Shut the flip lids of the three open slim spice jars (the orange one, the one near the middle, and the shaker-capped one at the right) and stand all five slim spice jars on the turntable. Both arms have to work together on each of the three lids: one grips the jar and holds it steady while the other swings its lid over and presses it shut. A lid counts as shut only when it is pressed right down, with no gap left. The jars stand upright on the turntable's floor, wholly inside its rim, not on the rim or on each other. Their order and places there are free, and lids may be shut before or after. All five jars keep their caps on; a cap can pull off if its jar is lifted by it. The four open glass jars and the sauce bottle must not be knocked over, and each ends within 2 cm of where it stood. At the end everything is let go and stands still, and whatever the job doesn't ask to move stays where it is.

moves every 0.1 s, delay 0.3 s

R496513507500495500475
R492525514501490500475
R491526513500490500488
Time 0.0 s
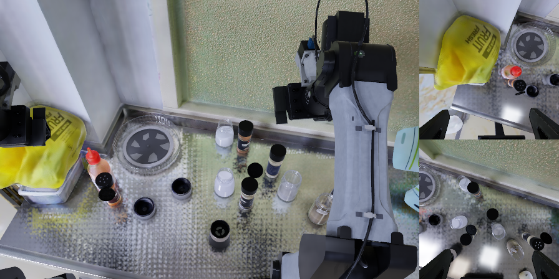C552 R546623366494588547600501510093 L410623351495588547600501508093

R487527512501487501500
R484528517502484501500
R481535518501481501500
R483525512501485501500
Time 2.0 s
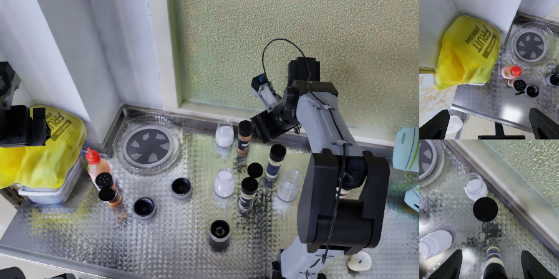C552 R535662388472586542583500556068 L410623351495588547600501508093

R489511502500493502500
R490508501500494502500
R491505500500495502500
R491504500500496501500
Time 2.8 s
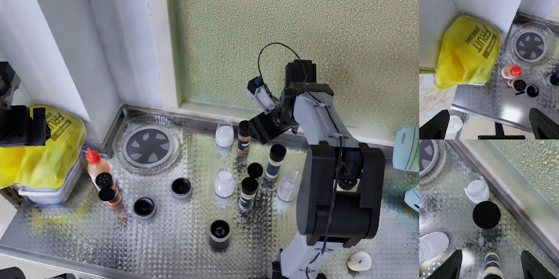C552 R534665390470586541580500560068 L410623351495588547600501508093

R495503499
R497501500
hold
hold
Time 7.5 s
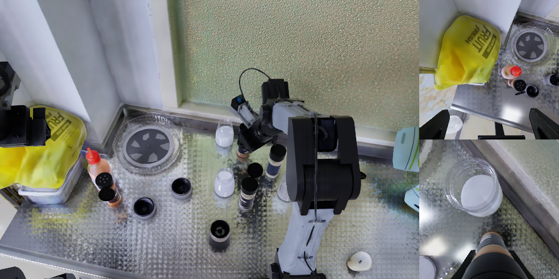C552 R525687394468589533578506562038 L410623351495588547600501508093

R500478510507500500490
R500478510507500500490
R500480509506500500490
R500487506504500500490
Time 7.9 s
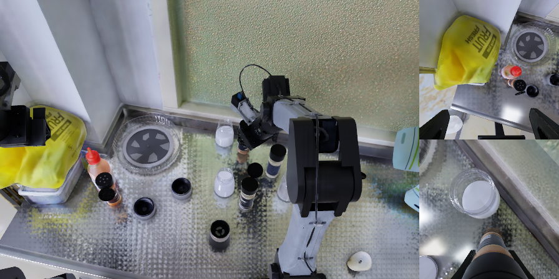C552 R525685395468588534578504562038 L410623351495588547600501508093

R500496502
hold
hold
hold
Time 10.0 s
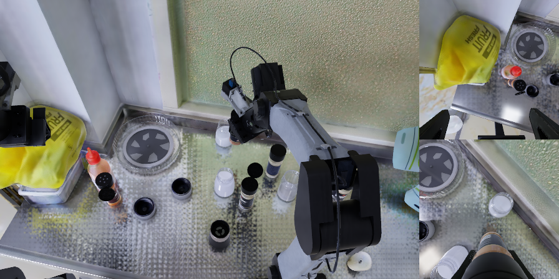C552 R516664387469585543580499560038 L410623351495588547600501508093

R462508512498507500490
R473505512499506500490
R474504514500507500490
R471505516500507499490
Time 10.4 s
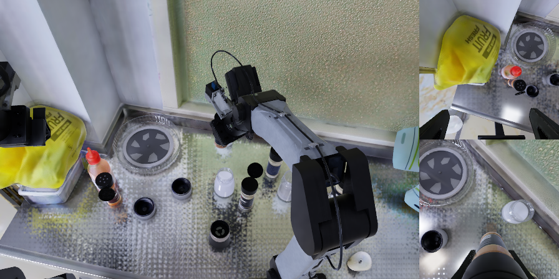C552 R508665386471586542582500557038 L410623351495588547600501508093

R461506517500506500490
R473506513500506500490
R474507514500507500490
R471506517500507499490
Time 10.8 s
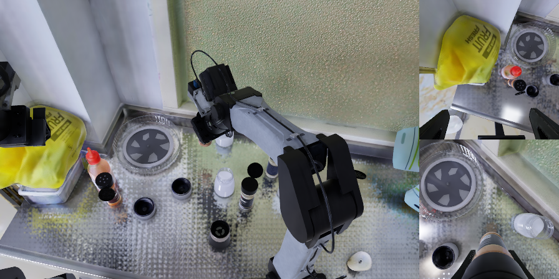C552 R495666389472586543584500555038 L410623351495588547600501508093

R461508519500506499490
R473509513500505499490
R475510513500507499490
R472509516500508499490
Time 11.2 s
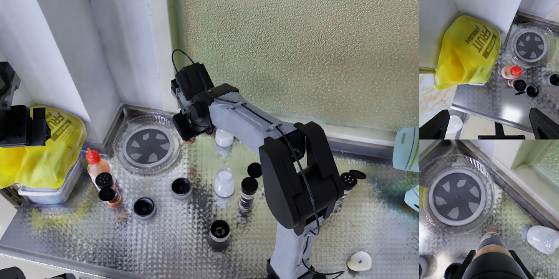C552 R484667392473586544585501552038 L410623351495588547600501508093

R462510519500507499490
R473511512499506498490
R475512513499507498490
R473511516499508498490
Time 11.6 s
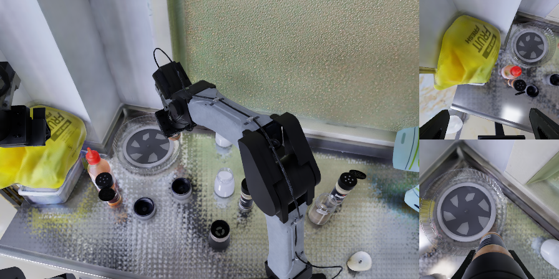C552 R475668395474585545587501549038 L410623351495588547600501508093

R464511521500509499490
R474513513500507499490
R475514514500508498490
R473512519500510498490
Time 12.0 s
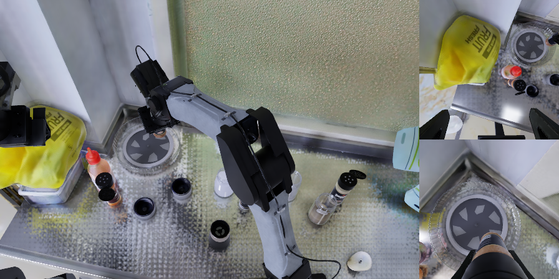C552 R463670399476586545589501545038 L410623351495588547600501508093

R466511524501511499490
R475513516500509499490
R483521512500509498490
R489524511501508498490
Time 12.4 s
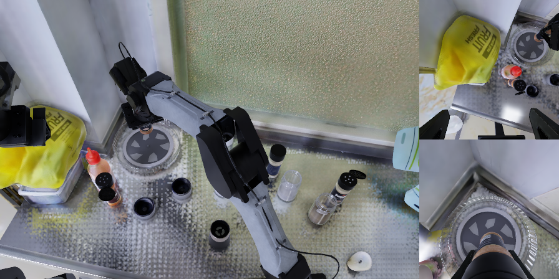C552 R453671404479586546592501540038 L410623351495588547600501508093

R490527512501508498490
R494525508500506498490
R497524505500504498490
R500521503500503498490
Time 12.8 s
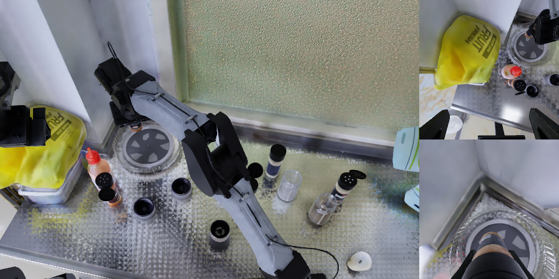C552 R446673407482586548594501534038 L410623351495588547600501508093

R500521503500502498490
R502526500499502496490
R503530498498502496490
R504532498498502495490
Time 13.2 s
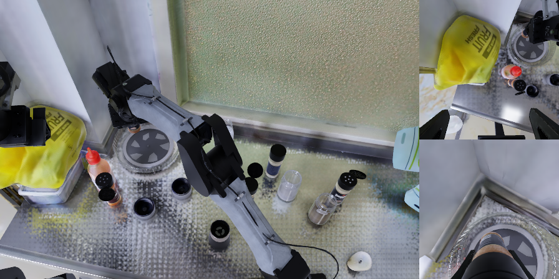C552 R444677409482585549595502531038 L410623351495588547600501508093

R504532497498502495490
R503528498498502496490
R504526498498501496490
R503523498498501496490
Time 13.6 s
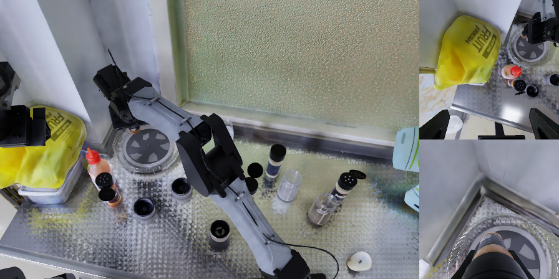C552 R444679409482585550595502531038 L410623351495588547600501508093

R504523497498501495490
R503521498498501496490
R503521498498501496490
R503520498498501496490
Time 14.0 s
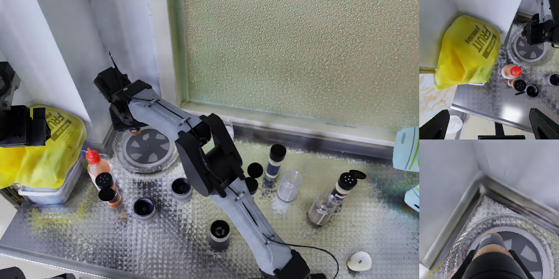C552 R444681409482585550595502531038 L410623351495588547600501508093

R502515498499501497490
R501506499
R501502500
R501502500
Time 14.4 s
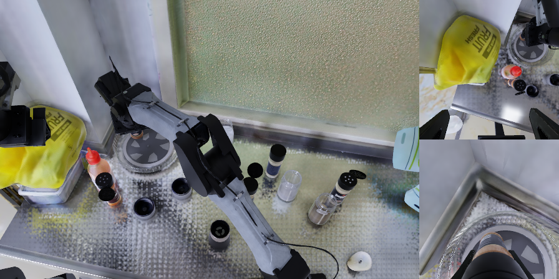C552 R444685409485586549595500530038 L410623351495588547600501508093

R501502500
R501502500
R501502500
R501502500
R501502500
R501502500
R501502500
R501502500
R501502500499500500519 L508512496504498501478
R501502500499500500519 L517523493507496501478
R501501500500500500516 L519523488507495501490
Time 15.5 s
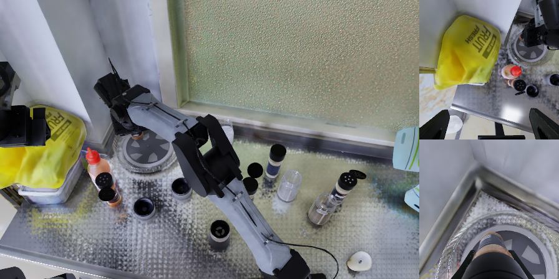C552 R444685409486586549596499530038 L410623351495588547600501508093

R501489496 L519522486508492501500
R502476493 L518525488510490501500
R502465490 L520532487509489501500
R501463490 L512523489507489501500
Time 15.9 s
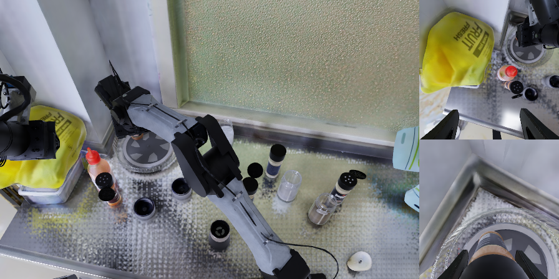C552 R445688408487587548596498530055 L416631350494584554600502508071

R498450490503500503500 L510523490507488501500
R498439489505500504500 L512525491509488501500
R496429489507500506500 L516531488510487501500
R493429495508500508500 L507522491509487501500
